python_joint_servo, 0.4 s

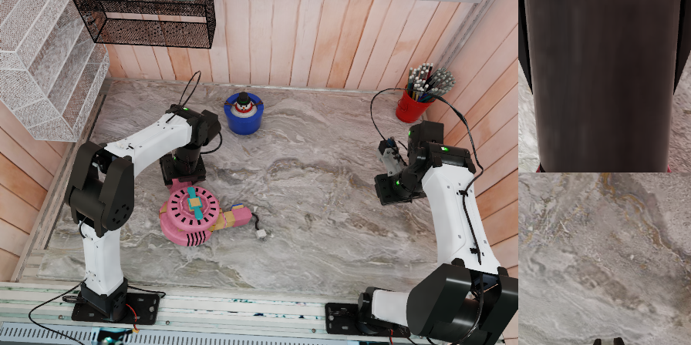R joints -9 78 69 -69 -5 -21, 266 -336 155, 21 5 -98, 21 -98 0, 7. L joints -25 117 92 -78 -12 -49, 317 192 68, -11 29 -95, 36 -88 -31, 60. Camera -91 -30 853, 50 1 -86, 4 -100 2
right.servo_j([-0.163, 1.368, 1.202, -1.203, -0.080, -0.364])
right.gripper.move(0.007)
left.servo_j([-0.444, 2.043, 1.611, -1.360, -0.216, -0.862])
left.gripper.move(0.060)

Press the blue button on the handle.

left.servo_j([-0.443, 2.038, 1.605, -1.355, -0.216, -0.861])
left.gripper.move(0.088)
